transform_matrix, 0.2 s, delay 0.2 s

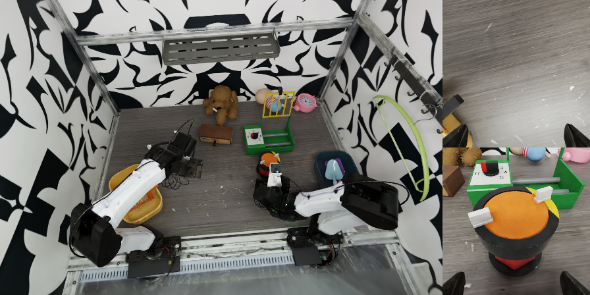R 235 -167 76, 90 -9 -42, -9 -100 1, 85. L 250 163 171, 40 -9 -91, -22 -98 0, 85. Camera -181 50 940, 56 -3 -83, -8 -100 -2
right matrix: 0.416 -0.095 0.904 0.235 -0.032 -0.995 -0.089 -0.167 0.909 0.008 -0.417 0.076; gripper: 0.085
left matrix: 0.888 -0.221 0.403 0.250 -0.201 -0.975 -0.092 0.163 0.413 0.001 -0.911 0.171; gripper: 0.085

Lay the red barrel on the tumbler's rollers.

right matrix: 0.419 -0.112 0.901 0.256 -0.025 -0.993 -0.112 -0.173 0.908 0.025 -0.419 0.059
left matrix: 0.888 -0.221 0.403 0.250 -0.201 -0.975 -0.092 0.163 0.413 0.000 -0.911 0.171; gripper: 0.086
